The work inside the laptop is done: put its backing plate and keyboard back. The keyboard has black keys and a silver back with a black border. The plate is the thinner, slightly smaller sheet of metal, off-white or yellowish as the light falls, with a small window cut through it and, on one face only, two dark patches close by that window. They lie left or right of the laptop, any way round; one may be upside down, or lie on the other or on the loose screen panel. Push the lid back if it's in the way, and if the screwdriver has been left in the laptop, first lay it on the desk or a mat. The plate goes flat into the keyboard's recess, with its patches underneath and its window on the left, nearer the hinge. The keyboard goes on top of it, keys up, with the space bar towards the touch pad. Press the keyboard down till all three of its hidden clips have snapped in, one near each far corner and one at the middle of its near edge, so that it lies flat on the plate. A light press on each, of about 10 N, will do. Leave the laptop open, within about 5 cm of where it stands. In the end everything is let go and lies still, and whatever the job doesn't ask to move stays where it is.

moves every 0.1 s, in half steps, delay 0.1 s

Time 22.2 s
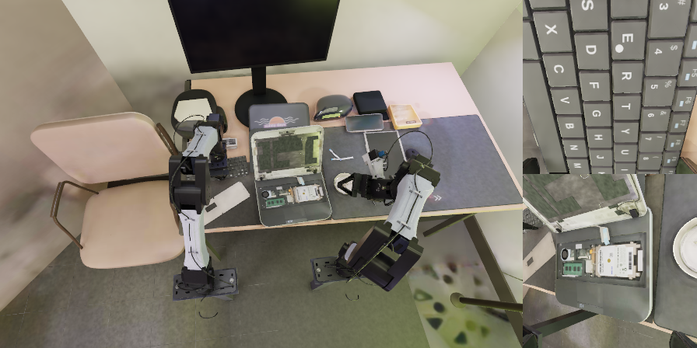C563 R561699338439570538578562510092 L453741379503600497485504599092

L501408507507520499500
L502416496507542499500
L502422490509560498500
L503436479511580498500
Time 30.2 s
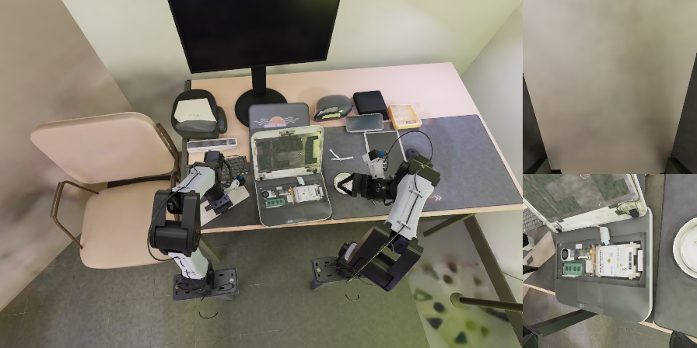C563 R561699338439570538578562510092 L453743342498600499556500417076

L499516490493498501494
L499516490493498501494
L498516491493498501504
L498516491494498500500
L499510493496498501500
L499504496499498501500
L500486500500498500500
L500466506503498500500
L502432511
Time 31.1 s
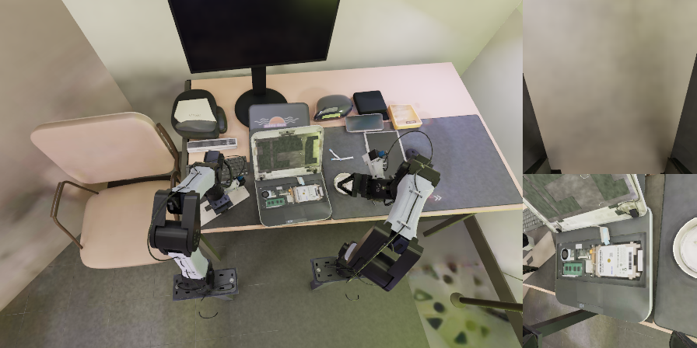C563 R561699338439570538578562510092 L453742342498600499556500417076

L506400524507498499500
L520374541513496499500
L533364543513492499500
L563382538510496499500
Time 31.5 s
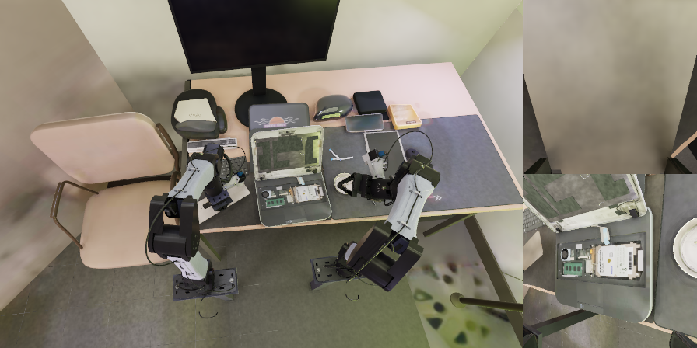C563 R561699338439570538578562510092 L455730341497600493555496416076

L584400538510498499500
L611436535509510498500
L627470532504518499500
L640500526500526500500
